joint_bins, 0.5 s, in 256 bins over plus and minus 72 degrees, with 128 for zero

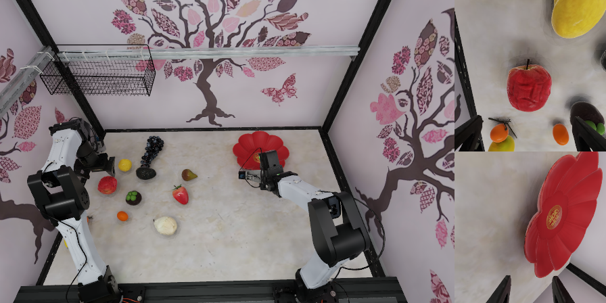R joints 16 95 55 -10 14 -75, 415 -226 89, 67 -5 -74, 74 -4 67, 45. L joints 17 128 120 -82 0 12, 412 432 108, -1 0 -100, 9 -100 0, 94. Camera -126 -54 888, 64 -1 -77, -2 -100 0

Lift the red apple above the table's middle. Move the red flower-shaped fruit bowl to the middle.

131 136 129 136 129 129 121 128 128 128 128 128 128 255
